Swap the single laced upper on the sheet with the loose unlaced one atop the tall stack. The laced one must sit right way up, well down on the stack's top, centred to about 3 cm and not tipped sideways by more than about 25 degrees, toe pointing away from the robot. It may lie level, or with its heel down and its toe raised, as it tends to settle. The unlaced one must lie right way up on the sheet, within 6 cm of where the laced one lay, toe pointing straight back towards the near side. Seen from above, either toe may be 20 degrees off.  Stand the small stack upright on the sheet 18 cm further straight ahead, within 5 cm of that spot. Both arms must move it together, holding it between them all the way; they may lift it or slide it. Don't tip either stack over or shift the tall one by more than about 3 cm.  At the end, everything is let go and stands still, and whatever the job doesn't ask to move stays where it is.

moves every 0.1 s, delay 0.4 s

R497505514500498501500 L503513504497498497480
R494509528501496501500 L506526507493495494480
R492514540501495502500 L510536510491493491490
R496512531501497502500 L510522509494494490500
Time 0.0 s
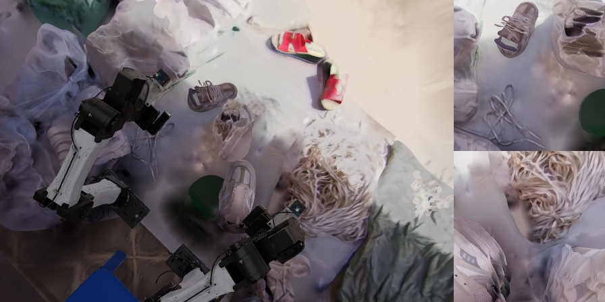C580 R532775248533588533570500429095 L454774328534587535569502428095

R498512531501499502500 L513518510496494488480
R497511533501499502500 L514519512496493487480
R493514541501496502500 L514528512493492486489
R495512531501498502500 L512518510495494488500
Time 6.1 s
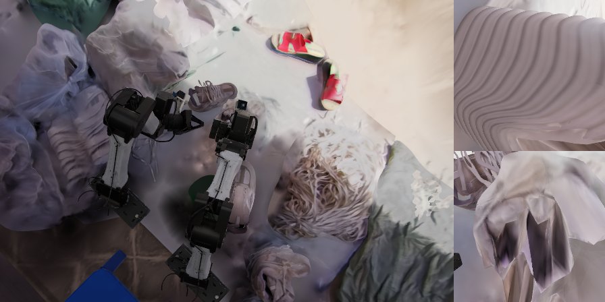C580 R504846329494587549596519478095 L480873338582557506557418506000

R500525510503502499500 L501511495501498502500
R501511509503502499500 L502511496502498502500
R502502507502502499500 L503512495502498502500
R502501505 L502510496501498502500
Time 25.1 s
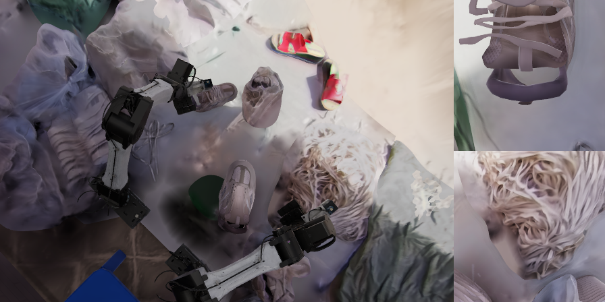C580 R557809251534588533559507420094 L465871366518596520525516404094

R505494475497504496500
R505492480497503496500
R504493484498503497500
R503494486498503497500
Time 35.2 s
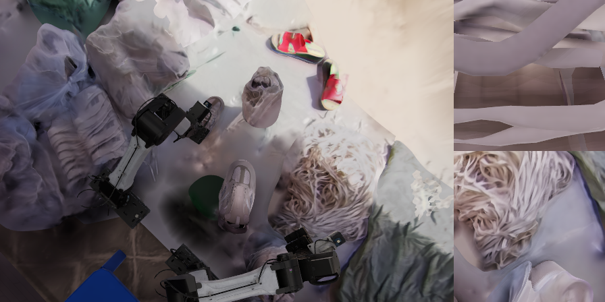C580 R561806232541588525551501414094 L470900341510597521579504439083

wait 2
L498476495
L495453489
L494434488500506501500
L494429491499512502500
L493443490497519505500
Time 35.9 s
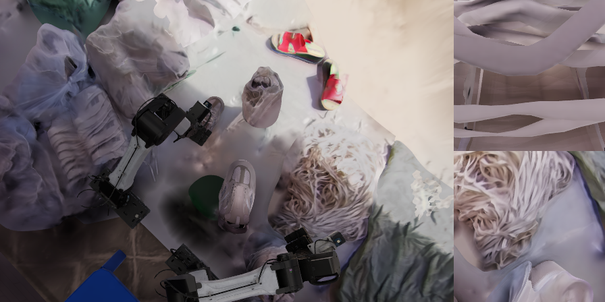C580 R561806232541588525551501414094 L470900341510597520579504439094

L487457484493525509500
L485466482491528511500
L487464486492530510500
L491459489493531508500
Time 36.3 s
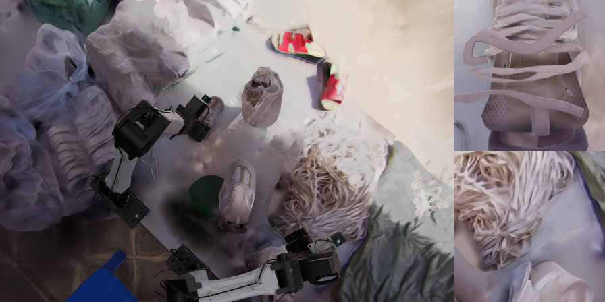C580 R561806232541588525551501414094 L471878342514596524577505436094

L493457489494532507500
L495458486494532507500
L496459483494532507500
L498460480494532507500
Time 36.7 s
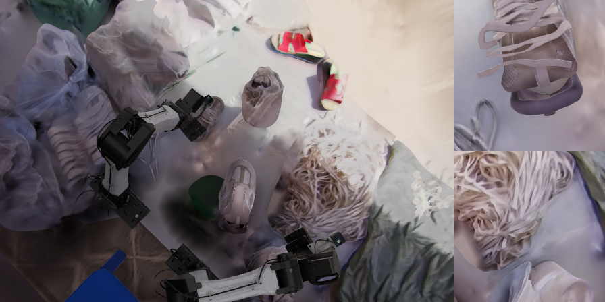C580 R561806232541588525551501414094 L468865340510598518559509420094

L500459479495532507500
L503459476496532506500
L506459473497532505500
L508460472498532505500
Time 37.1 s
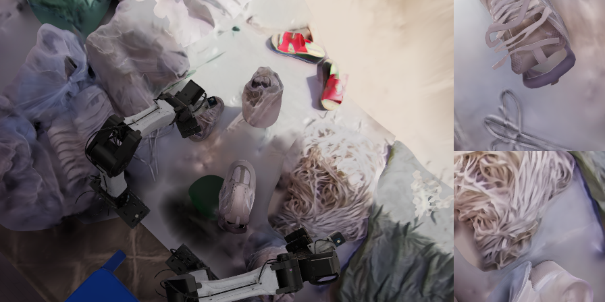C580 R561806232541588525551501414094 L468853339509599514538510408094

L509461471498531505500
L510461470499531505500
L511462470500530504500
L511462468501530504500
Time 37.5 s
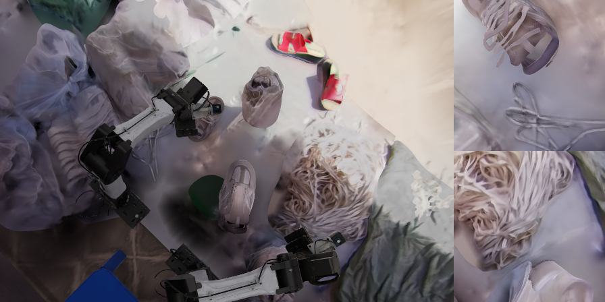C580 R561806232541588525551501414094 L470838335508599512506511401094

L512462468501530503500
L513464467501530503500
L513465466502529503500
L513468464502529504500
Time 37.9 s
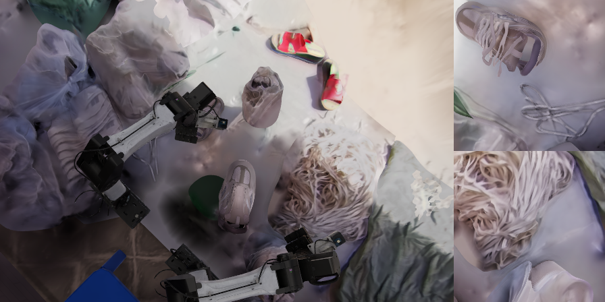C580 R561806232541588525551501414094 L475826328509599511477513403094

L512469463502529504500
L512472463502529503500
L511474462502528503500
L505483473501520503500
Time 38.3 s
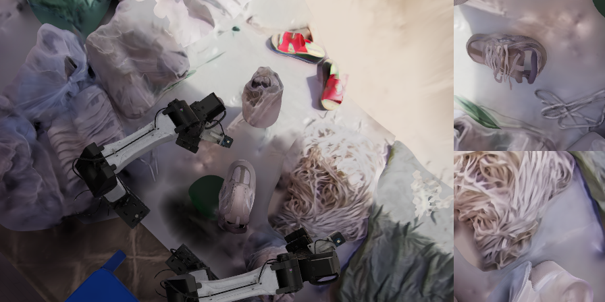C580 R561806232541588525551501414094 L481815319511599512451516415094

L507485472501520503500
L508485469501522503500
L507488475501518502500
L510491469500520502500
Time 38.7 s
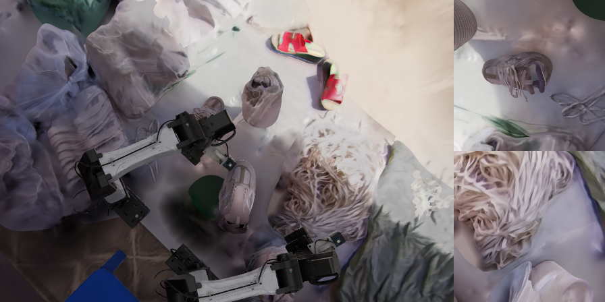C580 R561806232541588525551501414094 L487806308513598512429518432094

L510494467501521503500
L509495473500518503500
L512497467500520503500
L512501465500520504500
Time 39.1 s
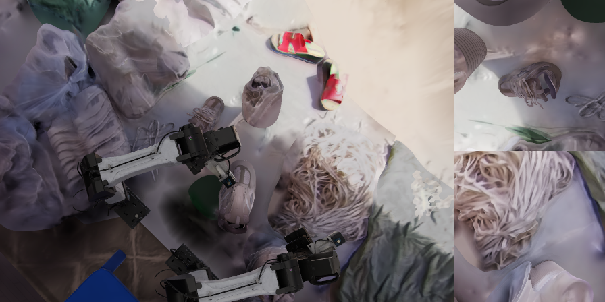C580 R561806232541588525551501414094 L490801299515598512417519447094

L510503470500518504500
L512504465500520503500
L513504464501520503500
L512504468501518503500
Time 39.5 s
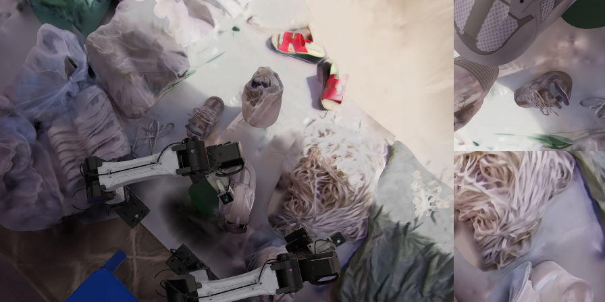C580 R561806232541588525551501414094 L493798291517598512410520461094

L513505464501519503500
L512505467501518504500
L512504468501518504500
L508505477500513503500
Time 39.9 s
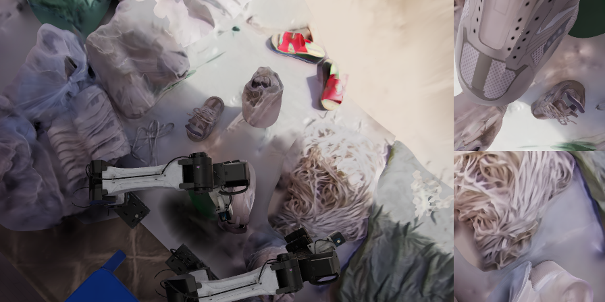C580 R561806232541588525551501414094 L497797279518598510404520482094

L505506481500511504500
L504505483500510503500
L506505482500510503500
L505506482500510503500
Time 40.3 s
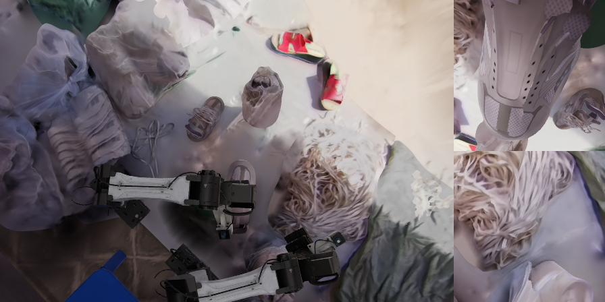C580 R561806232541588525551501414094 L502797269520598508402520499094

L505506486500509503500
L504506488500508504500
L504506488500508504500
L503506487500507504500
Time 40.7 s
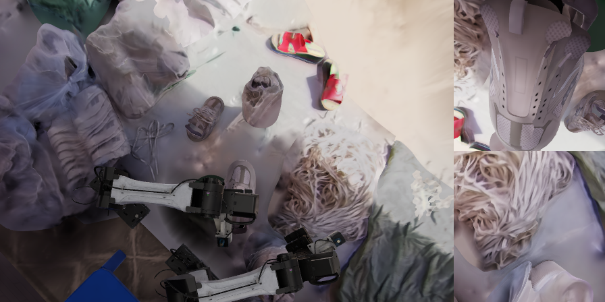C580 R561806232541588525551501414094 L503797265520598508402520506094

L502507487500507504500
L501506490500506503500
L501506493500504503500
L500506495500503503500
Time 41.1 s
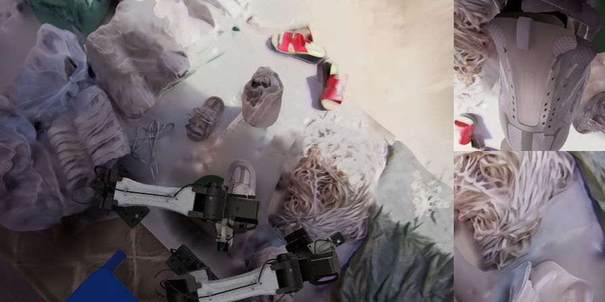C580 R561806232541588525551501414094 L504797261520598507403519513094

L500506496500503503500
L500506496500503503500
L500506496499503503500
L501506496499502503500
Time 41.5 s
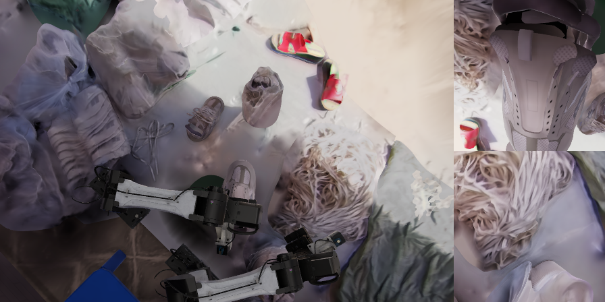C580 R561806232541588525551501414094 L505797259520598507403519516094

L500504497
L500502497
L499500498
L499500498
hold
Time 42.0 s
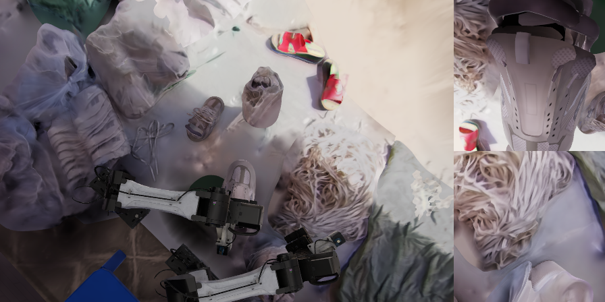C580 R561806232541588525551501414094 L505798259518598507403517517094

hold
hold
hold
L500514498499501504500
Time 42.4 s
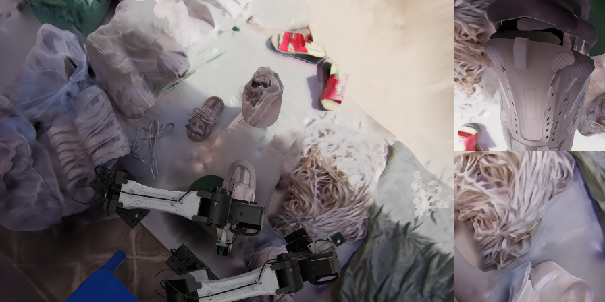C580 R561806232541588525551501414094 L505799259517598506403516518094

L499529495497501509500
L499543493496501513500
L498553494496501515500
L499552495496501513500
L499542496497501509500
L501535498497500504500
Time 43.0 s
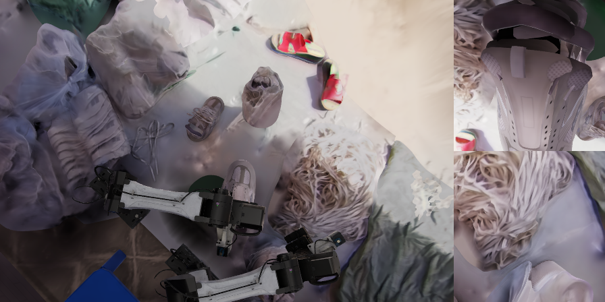C580 R561806232541588525551501414094 L504802257513599504403512518094

L502530500
L501528501
L503519501
L503516502
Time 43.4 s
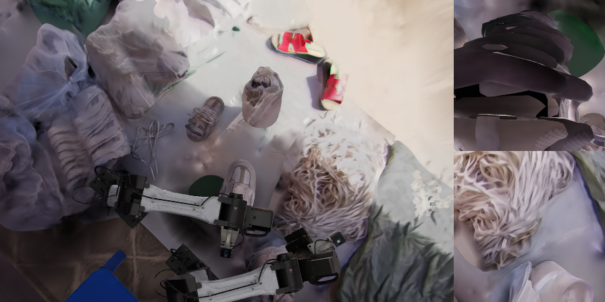C580 R561806232541588525551501414094 L504816255500600501402500520094

L502515502
L499517503
L499516503
L500514503
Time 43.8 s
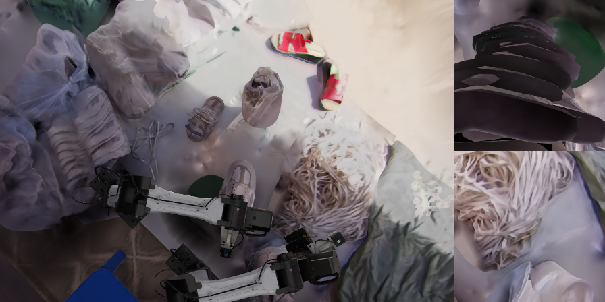C580 R561806232541588525551501414094 L503823254499600500402499520094

L500514503
L498516503
L498514503
L498511503
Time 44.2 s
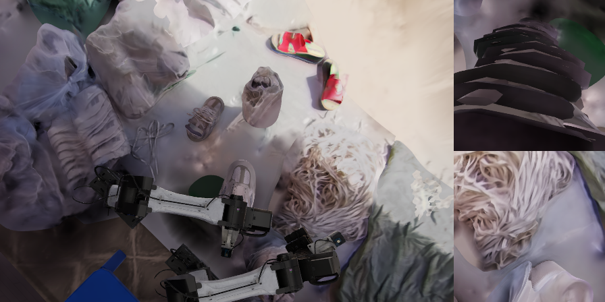C580 R561806232541588525551501414094 L504826254500600500402500520094

L498508503
L497508503
L496508504
L496508504500500503460
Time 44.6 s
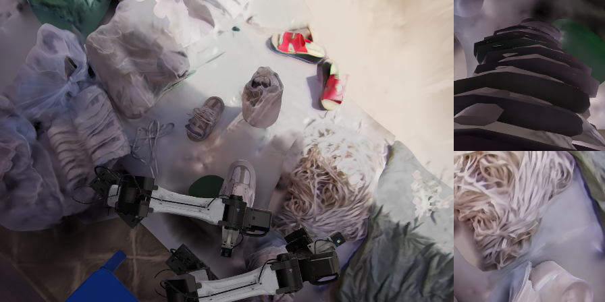C580 R561806232541588525551501414094 L505829254501600500402501520094

L497507503500500503460
L499504502500500501460
L499503502501500501460
L499502502501500501460
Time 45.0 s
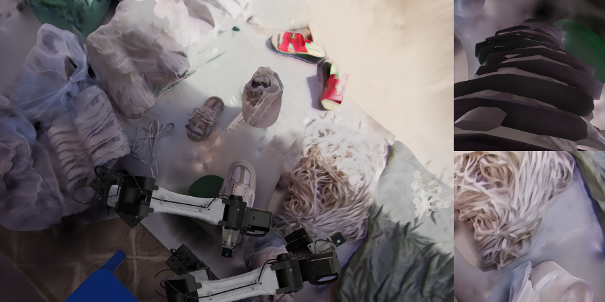C580 R561806232541588525551501414094 L504829254501600499402501520085

L499502502501500501460
L499502502
L499501502
L499501502
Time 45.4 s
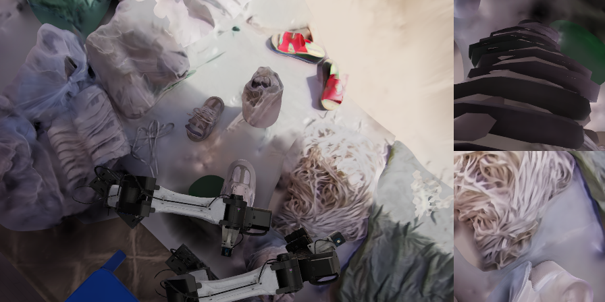C580 R561806232541588525551501414094 L504830255500600499402500520067

L499501502
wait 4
L499486501
L499470501
L500466501
L501455499499500496490
L500449498499500494490
L499448498499500493490
L499442498498500489490
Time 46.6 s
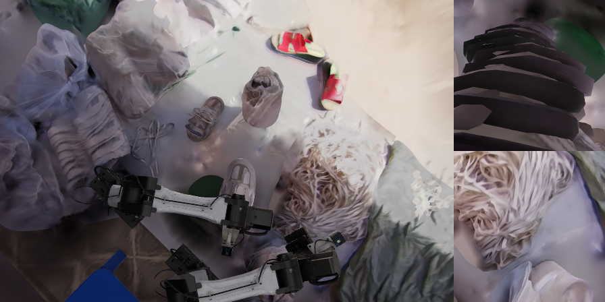C580 R561806232541588525551501414094 L504828255497600500402497520067

L498437499497500485490
L498430499497499481490
L499439499497499482490
L495446509497493483490
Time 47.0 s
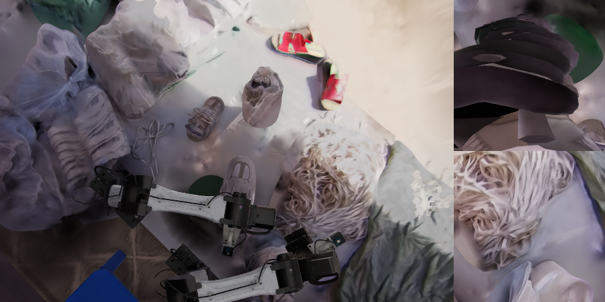C580 R561806232541588525551501414094 L504820256497600500402497519067

L490455520498487485490
L490463520498487487490
L487471525498483489490
L485478527498480491490
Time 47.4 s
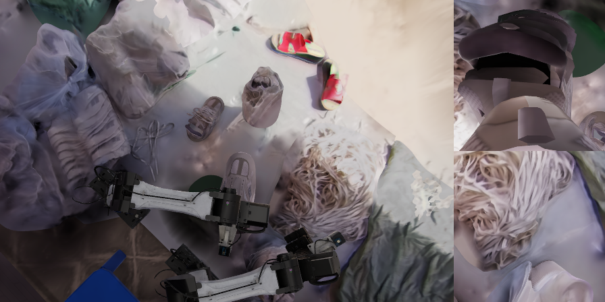C580 R561806232541588525551501414094 L504807256508600498402508519067

L489483521498484492490
L490483525499481491490
L490482527499480490490
L492482520499483490490
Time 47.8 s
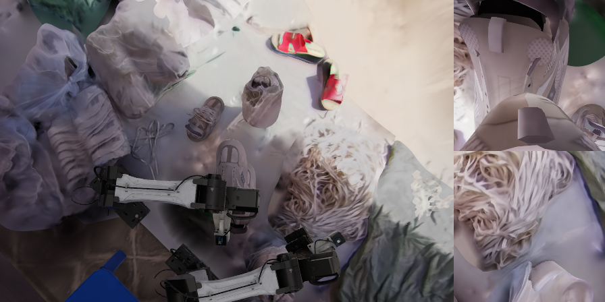C580 R561806232541588525551501414094 L501801264514599499401514508067

L491481525499481489490
L490482527499480489490
L492483521499484490490
L492482525500482489490
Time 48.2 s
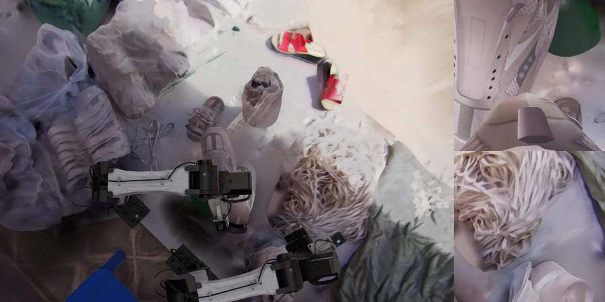C580 R561806232541588525551501414094 L495802275512599502402513487067

L491483527500480489490
L493484521501484490490
R493498513499498500500 L494483521501484490490
R486496526499496501500 L495483520501485490490
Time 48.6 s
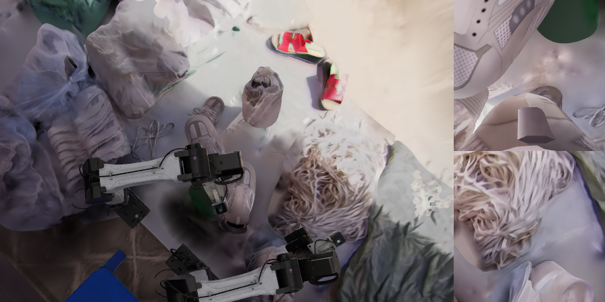C580 R561806232541588525551501414094 L491802285513599504406514469067

R480494536499494501500 L493484522501483490490
R484494526499497501500 L496484517501487490490
R485490523499498500500 L497484516501487489490
R485488525498498499500 L497484518502486489490
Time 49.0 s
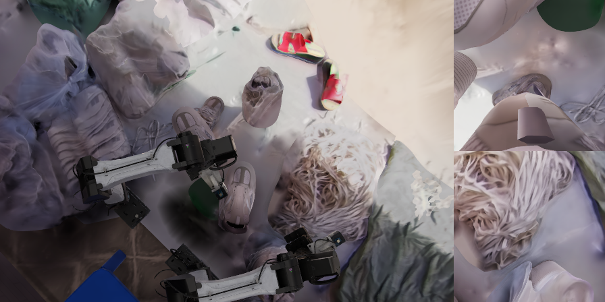C580 R561806232541588525551501414094 L487802292513599506412514455067

R480487534498496499500 L495484522501484489490
R485490524 L498483516502487490490
R486491521499499499500 L498483516502487489490
R485491524498499500500 L497484517502487489490
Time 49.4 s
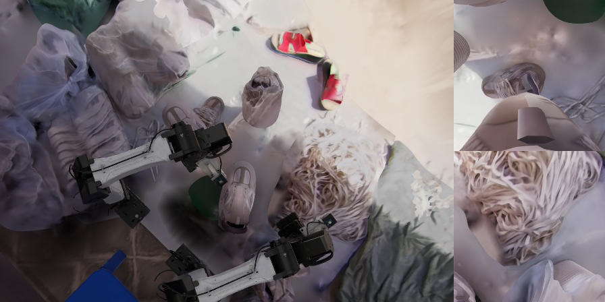C580 R555806244536589527558501419094 L483802300512599508420515442067

R481490532498497500500 L495485522502484489490
R486492525 L498484517502487489490
R486498522498500501500 L500484515502488489490
R484502524496500502500 L500484517502487489490
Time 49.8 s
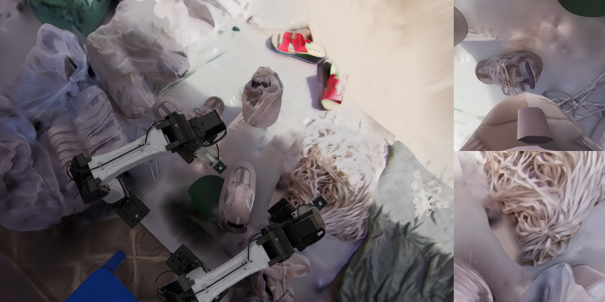C580 R550804254534590529563501423094 L480803307512599509429515431067

R480501532496498502500 L498485521502485489490
R486500524497499501500 L500485517502487489490
R486501521497500501500 L501486517502488489490
R483502522497501501500 L502487518501487489490
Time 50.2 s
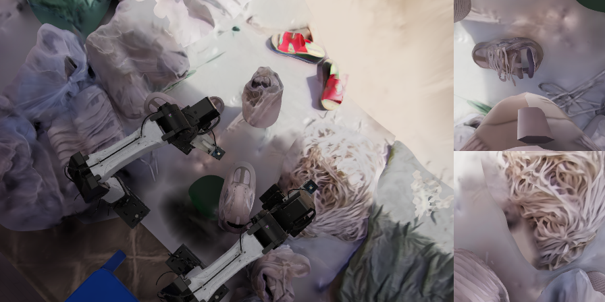C580 R544801264533589531568501426094 L477803314512599511440516422067

R478502531496499501500 L500489523501484489490
R484502523497500501500 L502489518502488490490
R485503521497501501500 L504490518502488490490
R482504521496501501500 L504490520502487490490
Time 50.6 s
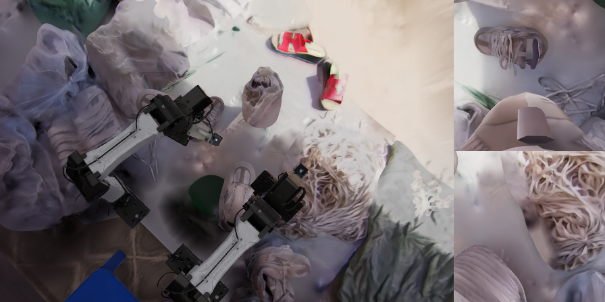C580 R538800274530590531571501430094 L474803321514598512451517414067

R477504529496500501500 L502491525501484490490
R482505522496500500500 L504489521502487490490
R483507519496502500500 L506487521503488489490
R481507519496502500500 L507484523504487488490
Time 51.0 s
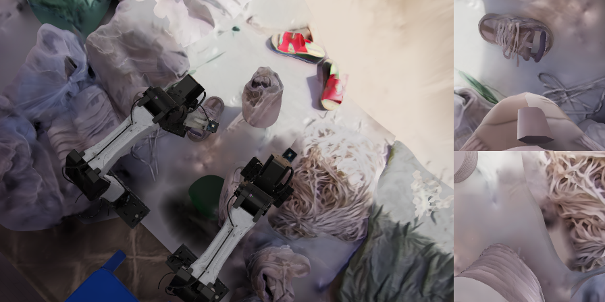C580 R531801283526591532574502433094 L470804327515598513464518408067

R476506527496501500500 L505485528504485488490
R482506521496501500500 L506484524504488489490
R482508519496502500500 L507483524504488489490
R480509519495503500500 L507482525505487488490
